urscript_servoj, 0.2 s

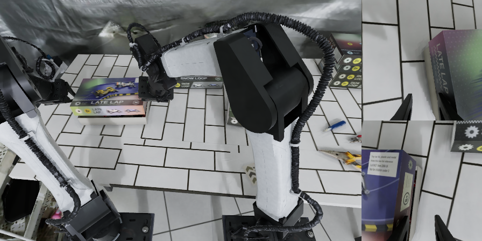R joints 41 114 83 -28 5 34, 383 119 73, 44 27 -86, 15 -96 -22, 34. L joints 41 115 85 -48 32 40, 376 395 69, 47 -29 -83, -11 -96 26, 34. Camera -107 3 549, 63 3 -77, 3 -100 -2
servoj([0.7093, 1.9936, 1.4516, -0.4960, 0.0837, 0.5873]) # right
rq_move(164) # right
servoj([0.7075, 2.0122, 1.4888, -0.8422, 0.5499, 0.6932]) # left
rq_move(163) # left

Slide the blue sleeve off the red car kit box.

servoj([0.7171, 1.9566, 1.5072, -0.5167, 0.0162, 0.5701]) # right
servoj([0.6742, 1.9683, 1.5262, -0.9805, 0.5994, 0.6775]) # left
rq_move(161) # left
